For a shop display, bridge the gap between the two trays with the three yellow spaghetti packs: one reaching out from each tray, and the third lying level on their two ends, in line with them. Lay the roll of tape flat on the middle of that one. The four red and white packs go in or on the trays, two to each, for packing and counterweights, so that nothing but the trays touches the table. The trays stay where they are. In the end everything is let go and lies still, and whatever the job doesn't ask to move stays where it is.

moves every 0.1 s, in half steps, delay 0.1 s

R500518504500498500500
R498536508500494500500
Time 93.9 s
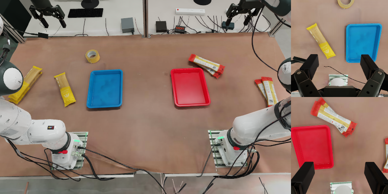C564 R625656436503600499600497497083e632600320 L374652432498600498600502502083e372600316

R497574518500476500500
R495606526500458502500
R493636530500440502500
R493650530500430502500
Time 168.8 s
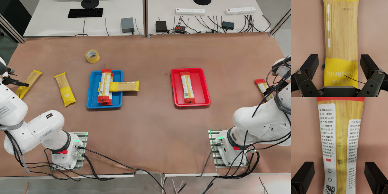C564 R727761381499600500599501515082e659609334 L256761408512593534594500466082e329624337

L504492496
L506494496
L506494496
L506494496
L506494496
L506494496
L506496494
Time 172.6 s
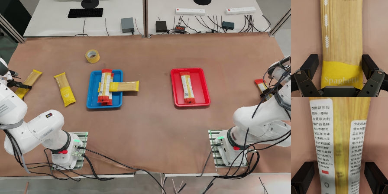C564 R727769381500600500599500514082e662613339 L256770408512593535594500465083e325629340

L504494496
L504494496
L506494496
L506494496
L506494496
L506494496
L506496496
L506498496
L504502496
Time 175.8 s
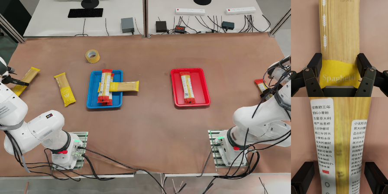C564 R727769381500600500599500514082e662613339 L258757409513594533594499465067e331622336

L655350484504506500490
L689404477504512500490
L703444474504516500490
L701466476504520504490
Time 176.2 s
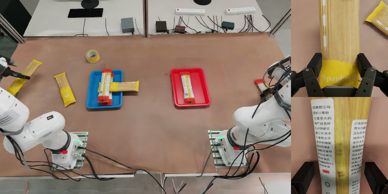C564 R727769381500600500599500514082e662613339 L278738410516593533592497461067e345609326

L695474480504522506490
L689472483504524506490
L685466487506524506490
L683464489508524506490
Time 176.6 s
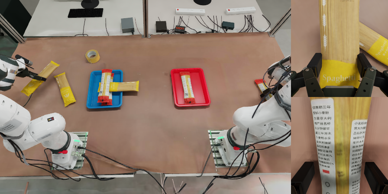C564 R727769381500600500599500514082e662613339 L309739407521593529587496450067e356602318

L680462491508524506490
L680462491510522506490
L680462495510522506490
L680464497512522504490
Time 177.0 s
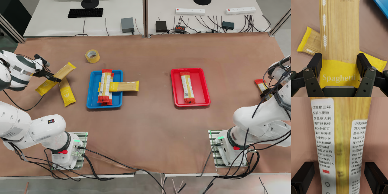C564 R727769381500600500599500514082e662613339 L338739406525594524578495438067e365599310

L682464499512522504490
L680466499512522502490
L680466501512520502490
L680466503512520502490
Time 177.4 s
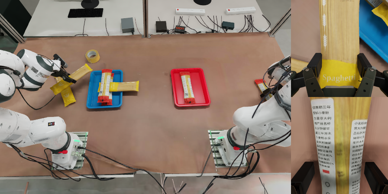C564 R727769381500600500599500514082e662613339 L367739404528594520569496428067e371597305

L678468505512520500490
L680468505512522500490
L680468507512522500490
L680470511512522500490
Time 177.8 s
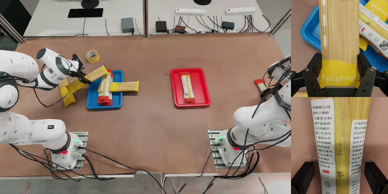C564 R727769381500600500599500514082e662613339 L396738402530594517558496419067e376597303

L683470517512520498490
L687472523510522496490
L689478528508522496490
L691484530508522496490
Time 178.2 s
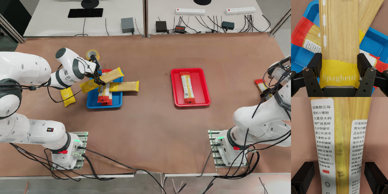C564 R727769381500600500599500514082e662613339 L424736399531594514548498412067e380598304

L693488532508524498490
L695488534508524496490
L699488532506524496490
L703486534506524494490
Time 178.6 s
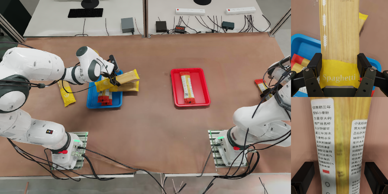C564 R727769381500600500599500514082e662613339 L451736398532594511535498407067e384600312

L705486534506524494490
L709484532506524492490
L711484530504524492490
L711484530504524494490
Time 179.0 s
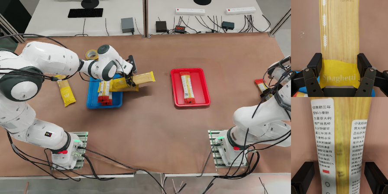C564 R727769381500600500599500514082e662613339 L479736398534594507523499403067e391606324

L709484530502524494490
L709482532502524496490
L711480532502522494490
L713482532504518494490
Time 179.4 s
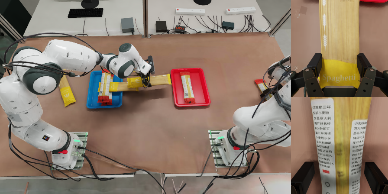C564 R727769381500600500599500514082e662613339 L508737397535594502510499400067e402615335

L715482533504514494490
L703498532504510496490
L691510532502506494490
L657532534502502494490
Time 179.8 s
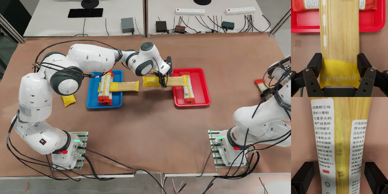C564 R727769381500600500599500514082e662613339 L535738396534594499502499400067e416630340

L629546537502500494490
L590552540504498494490
L566548541504498494490
L545536538504498494490
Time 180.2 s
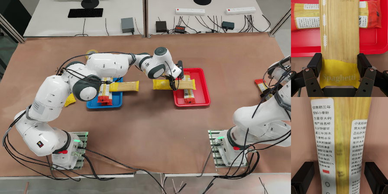C564 R727769381500600500599500514082e662613339 L551749396534594498500498400067e428647343

L535522533504498494490
L527508531504498494490
L525500529506498492490
L523494527506500492490
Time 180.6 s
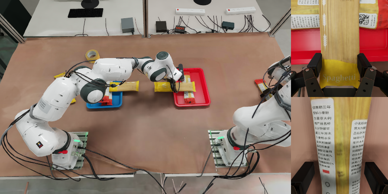C564 R727769381500600500599500514082e662613339 L553758397534594498501497400067e431655344

L523496525506500492490
L521500525506500494490
L521504525506500494490
L519504523506500494490
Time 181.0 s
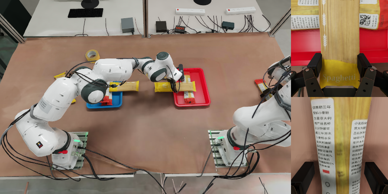C564 R727769381500600500599500514082e662613339 L554759398534594498501498400067e431656344

L517504523504498494490
L517504521504498494490
L517504521504498494490
L515504521504498494490
L515504521504498494490
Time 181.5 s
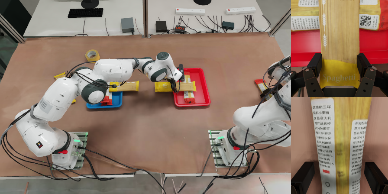C564 R727769381500600500599500514082e662613339 L554759398534594499501498400067e432657344

L513504521504500494490
L509504516
L508504512
L506504510
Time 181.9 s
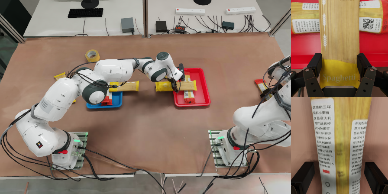C564 R727769381500600500599500514082e662613339 L555759399536593500501499400067e432658344

L504504508
L502504506
L502504506
L502504504
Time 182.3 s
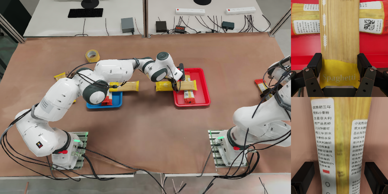C564 R727769381500600500599500514082e662613339 L556759400536593500501500400067e432659344

R500500500500500500460 L500504504502500500516
R500500500500500500460 L500504504500500500516
R500500500500500500460 L500504504500500500516
R500500500500500502460 L500502504500500500511
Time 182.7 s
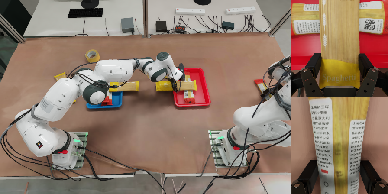C564 R727769381500600500599500514067e662613339 L556760400536593500502500400077e432659344

R500504500500500500460 L502494502
R500504500500500500460 L502488500
R500504500500500500460 L502486498
R500504500500500500460 L500490496
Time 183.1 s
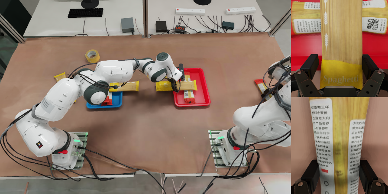C564 R727769381500600500599500514063e662613338 L556760401537593501502500400082e432660344

L498494496
L494496496
L494496496
L494496496
R500492500 L494480496
R500482500 L494462496
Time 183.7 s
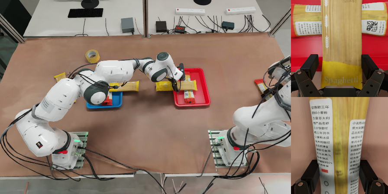C564 R727769381500600500599500514063e662613338 L557759401537593501502500400082e432660344

R498454500 L484422495
R496426502 L472388495
R484388503 L424384493498496502500
R472356511 L376392489494490502500
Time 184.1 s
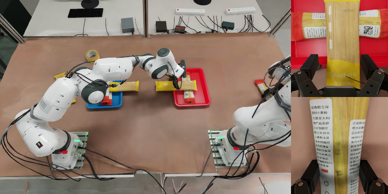C564 R727767380499600498599501515063e661612337 L557749402538593502501502400082e430654343

R439348518 L328432485490476506500
R409352518506502500490 L301464480486462505500
R377384515506504500490 L289490474484450505500
R359414512506504500490 L289502466484444503500
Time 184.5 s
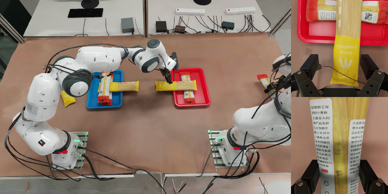C564 R720751383499600497599501515063e654605327 L538737405535594504511500401082e419634342

R351444512506504498490 L291504466486440503500
R349462514506504498490 L293500470486438503500
R351470516506504498490 L295496476486436505500
R357470520508506498490 L297494480488436506500
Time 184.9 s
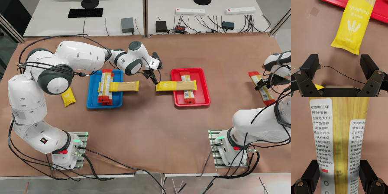C564 R699746384498600496599502513063e646600315 L510738403530595506537494407082e406618336

R363468523510506496490 L299492482488436504500
R365468525510506496490 L303492482490436504500
R367466525510504496490 L305492482490434502500
R365466525510504496490 L307492482490434502500
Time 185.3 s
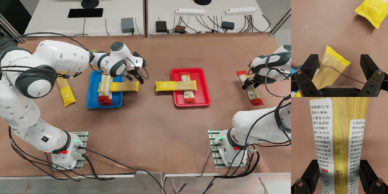C564 R678746386498600495599503511063e641598310 L481738403524597508563491423082e396608327

R365468525510506496490 L308492484490434502500
R365468525510506496490 L310492484492436504500
R365470527510506496490 L312492485492436504500
R363470527510506498490 L314490485490436502500
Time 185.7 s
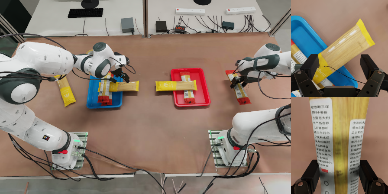C564 R658746389499600495600501509063e637597307 L453738402517598510583491445082e387602318

R361470528510508500490 L315490483490436502500
R359470528510508502490 L315490481490436502500
R357470528510508502490 L317490481490436504500
R357470530510508502490 L319492479490436504500
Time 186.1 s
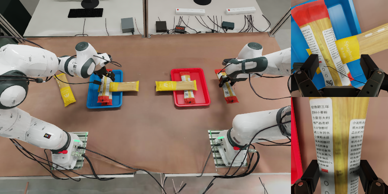C564 R638746391501600495600499508063e634597307 L426738403511599509596491473082e381599311

R357470532510508504490 L319492481490436504500
R354472536510510504490 L317492483490438506500
R354472540508510504490 L316492485490438506500
R352476544508510504490 L316492485490438508500
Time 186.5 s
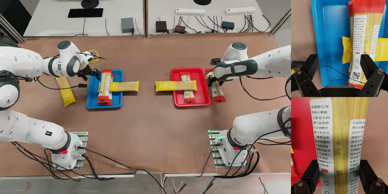C564 R618744392502600497600498506063e631597307 L399738402507600506600493504082e375598306

R358482542506508506490 L318494485490440508500
R364486541504508506490 L320494487490440508500
R378492539502506506490 L324496487492448506500
R388494538502506506490 L326496493494456504500
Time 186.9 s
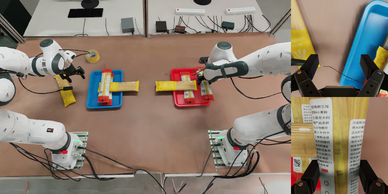C564 R600744394502600499600498504063e628598310 L371738401502600502594498533082e371597305

R403496534502504506490 L342512498496470502500
R413496533502504504490 L356530500496482502500
R427498531502504504490 L388556502496492502500
R435500531 L412574507
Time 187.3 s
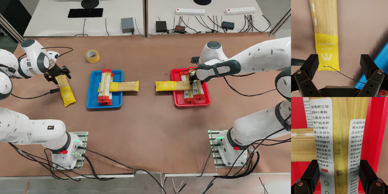C564 R588746396501600498600499504063e625599317 L347738399501600500588499548082e368598307

R447506530 L437582512
R457510530 L457584514
R467512529506502500490 L471574515
R475512527506502500490 L479566515
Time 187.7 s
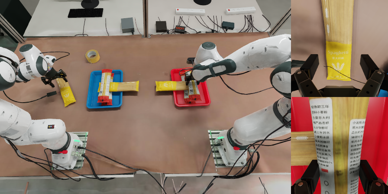C564 R582749397500600497600500503063e624601322 L338748398499600498588501548082e366600316

R479508525506502502490 L485554513
R481504525506502502490 L489546514
R483500527508502502490 L492538512
R485498527508502500490 L494534512
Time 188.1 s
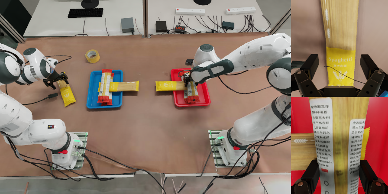C564 R581753396500600497600500503063e623602325 L337756398499600498588502547082e365603323

R487496528508502500490 L496528510
R487498526506502500490 L496526510
R487498524 L498520510
R487496524 L498516510
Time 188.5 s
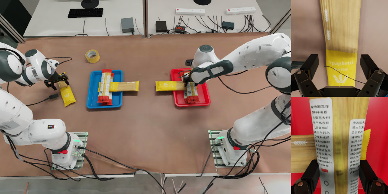C564 R581754397500600497600500503063e623602326 L336759398499600497588502547082e364604326

R487496524 L498512512
R487496524 L500510512
R487496524 L500510510
R487496524 L498510508
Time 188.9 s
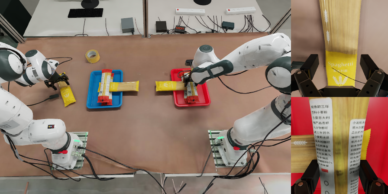C564 R581754397500600498600500503063e623603327 L336759399499600498588501547082e364604327

R487496522 L498508504
R491496516 L498504502
R494496508
R498496504
